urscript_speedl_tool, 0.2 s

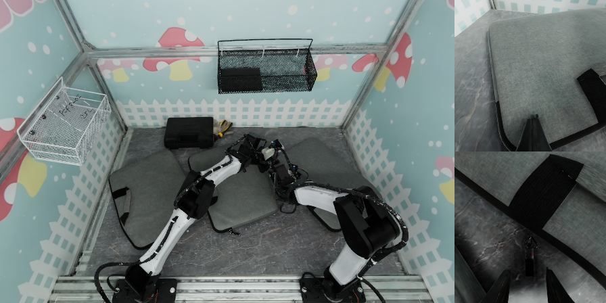R 240 865 472, 19 86 48, 94 -1 -35, 34. L 217 843 618, 84 50 21, 24 -1 -97, 0. Camera 886, 0 78 63, 100 0 0

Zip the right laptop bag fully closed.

speedl(in_tool([-0.003, -0.001, 0.017, -0.02, -0.02, -0.01]), a=5) # right
rq_move(156) # right
speedl(in_tool([-0.002, 0.001, -0.002, -0.01, 0.00, 0.01]), a=5) # left
rq_move(255) # left
